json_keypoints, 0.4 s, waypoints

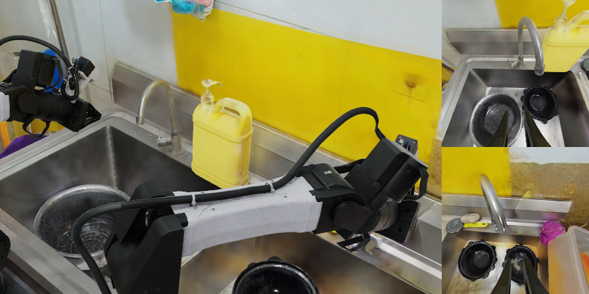R 426 -358 282, 84 8 -54, 9 -100 0, 13. L 354 315 227, 84 5 -54, 4 -100 -4, 17. Camera -285 -614 874, 63 54 -56, 66 -76 0
{"right": {"points": [326.1, -367.0, 346.8, 424.9, -341.2, 281.7, 428.0, -373.9, 281.6]}, "left": {"points": [254.0, 308.5, 292.5, 355.2, 296.6, 226.5, 353.8, 333.1, 227.9]}}

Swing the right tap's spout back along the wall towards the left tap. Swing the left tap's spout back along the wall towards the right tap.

{"right": {"points": [379.2, -389.1, 305.9, 487.7, -358.3, 263.6, 491.2, -378.0, 263.1]}, "left": {"points": [283.7, 315.8, 241.3, 395.5, 313.3, 196.6, 394.2, 333.2, 196.7]}}
